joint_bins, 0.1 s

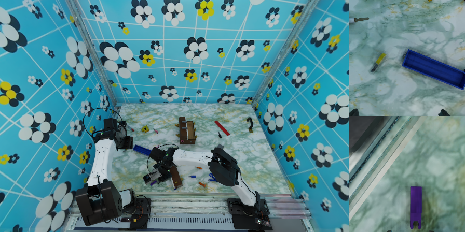R joints 68 130 99 -45 -24 -57, 124 175 29, -29 39 -87, 81 59 -1, 31. L joints 15 71 60 -55 7 13, 283 358 159, 40 -2 -91, -1 -100 2, 74. Camera -118 69 883, 64 1 -77, 1 -100 -1

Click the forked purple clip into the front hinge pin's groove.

129 129 127 130 128 129 86 128 128 128 128 128 128 207
